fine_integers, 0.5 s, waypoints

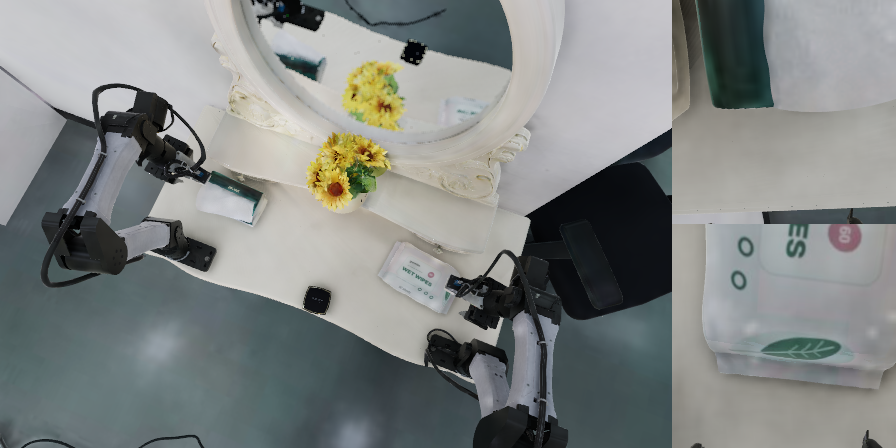R 134 -345 229, 0 33 -94, 100 -5 -1, 64. L 181 427 276, 6 -10 -99, -99 10 -7, 50. Camera -33 -76 1238, 22 10 -97, 36 -93 -1
13393,-34542,22909,-20928,-19761,-3434,6393,18086,42672,27570,20828,-23168,1806,5033

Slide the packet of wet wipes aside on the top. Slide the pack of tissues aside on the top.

13489,-35265,22310,-21566,-18476,-4310,6482,18125,42718,27113,20551,-23026,1771,4962
